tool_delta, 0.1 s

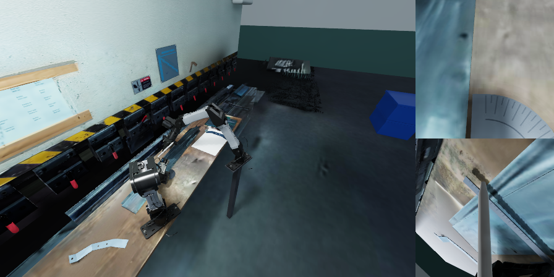R -292 737 807, -50 64 -58, 77 64 5, 8. L -257 820 681, 28 57 77, 93 2 -36, 15. Camera 844, 0 62 79, 100 0 0

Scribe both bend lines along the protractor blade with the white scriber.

R497507457502507484492 L542496488503510506485
